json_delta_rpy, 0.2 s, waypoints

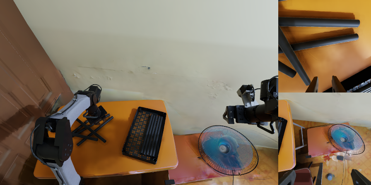R 283 -353 310, 49 -1 -87, 0 -100 1, 92. L 351 278 92, 9 -12 -99, 68 -71 15, 23. Camera -85 34 819, 68 4 -73, 6 -100 0

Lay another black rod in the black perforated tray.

{"right": {"position": {"x": -0.2, "y": 0.1, "z": 0.1}}, "left": {"position": {"x": -14.3, "y": 40.0, "z": -6.2}, "rotation": {"roll": 5.2, "pitch": 3.6, "yaw": 7.3}, "grip": 0.24}}
